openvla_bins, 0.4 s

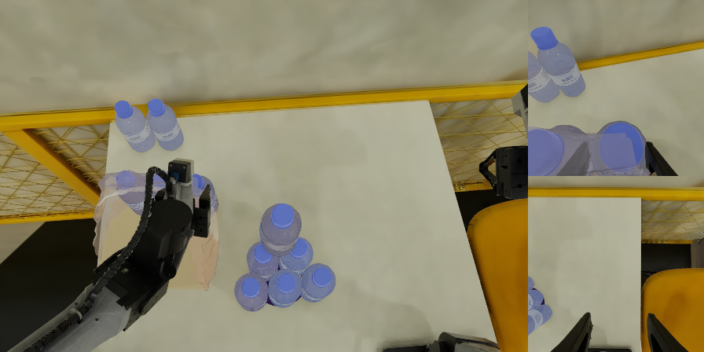R 351 -13 564, -3 -8 100, 100 -7 3, 51. L -134 24 731, 13 -60 79, 99 15 -5, 51. Camera 821, 0 -39 -92

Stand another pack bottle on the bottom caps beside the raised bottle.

128 128 128 128 128 128 142 128 127 130 128 128 127 143
